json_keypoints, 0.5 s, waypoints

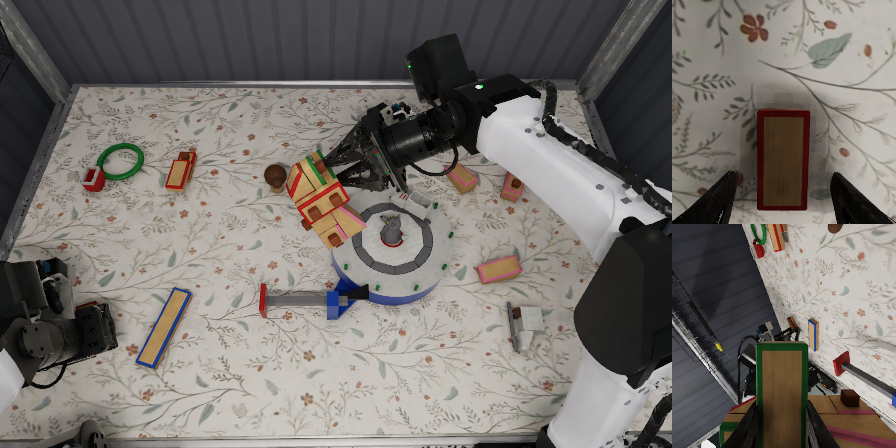R 366 -5 212, -7 88 -47, -31 -47 -83, 31. L 198 377 16, 35 12 -93, 31 -95 0, 68. Camera 3 4 709, 49 -2 -87, -1 -100 2
{"right": {"points": [374.6, -110.9, 268.3, 374.4, 6.5, 232.7, 358.4, -17.4, 190.6]}, "left": {"points": [155.0, 363.3, 127.1, 210.9, 335.5, 15.7, 184.1, 419.1, 15.9]}}

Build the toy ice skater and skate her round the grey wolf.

{"right": {"points": [374.6, -110.9, 268.3, 369.6, -0.7, 219.9, 363.3, -10.1, 203.4]}, "left": {"points": [156.8, 363.9, 126.4, 214.3, 336.6, 15.7, 187.4, 420.1, 15.9]}}
